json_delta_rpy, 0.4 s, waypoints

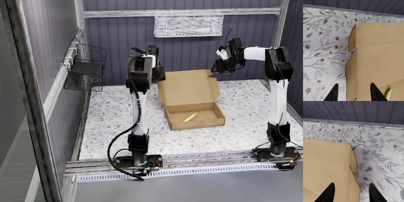R 498 -151 193, 61 43 -66, 31 -90 -29, 51. L 439 177 181, 63 -29 -72, -13 -96 27, 45. Camera -997 331 889, 86 -7 -50, -8 -100 0

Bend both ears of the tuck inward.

{"right": {"position": {"x": -0.1, "y": 0.1, "z": 0.1}, "grip": 0.53}, "left": {"position": {"x": 25.9, "y": 2.4, "z": 24.0}, "rotation": {"roll": -1.7, "pitch": -5.2, "yaw": -0.5}, "grip": 0.50}}
